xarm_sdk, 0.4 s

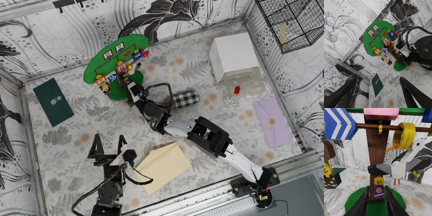R 545 83 110, 95 31 7, 31 -95 2, 35. L 307 194 264, 98 -18 -1, -13 -69 -72, 91. Camera 116 69 1112, 27 -9 -96, -31 -95 0
right.set_servo_cartesian([545.3, 82.8, 110.0, 16.5, -85.7, -178.7])
right.set_gripper_position(323)
left.set_servo_cartesian([306.8, 194.0, 264.0, -90.6, -44.3, -99.9])
left.set_gripper_position(844)

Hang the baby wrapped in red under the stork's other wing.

right.set_servo_cartesian([532.1, 81.9, 109.5, 14.1, -86.3, -182.7])
right.set_gripper_position(322)
left.set_servo_cartesian([306.8, 194.0, 264.0, -90.7, -44.3, -99.8])
left.set_gripper_position(850)
